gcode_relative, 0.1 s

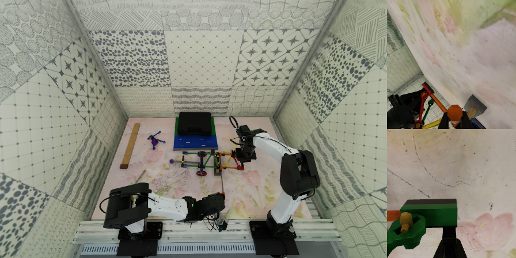R 325 -222 79, 2 -1 -100, -5 -100 0, 10. L 129 -83 84, 49 -64 -59, 2 69 -73, 12. Camera -99 53 877, 64 0 -77, -1 -100 -1

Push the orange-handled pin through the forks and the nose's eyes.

T1 G91 G1 X0.0 Y0.0 Z0.0 A0.0 B0.0 C0.0 S0.0
T2 G91 G1 X2.1 Y0.2 Z0.1 A0.2 B0.3 C0.1 S0.0
